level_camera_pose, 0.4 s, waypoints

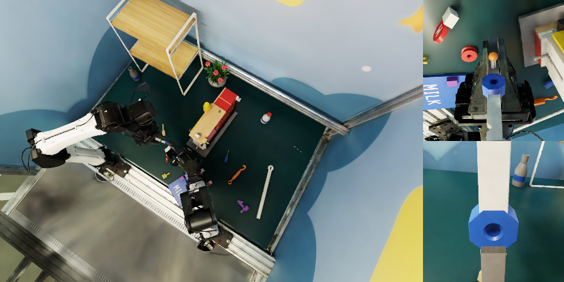R -187 905 175, -65 12 75, 73 -18 66, 10. L -216 793 176, 41 90 -17, 73 -20 65, 27. Camera 1007, 1 98 21, 100 -1 0
R453726294435512575573482566010 L446698294541590483573480565027

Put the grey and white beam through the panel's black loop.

R453726294435512575573482566000 L446701294536592483574483565028
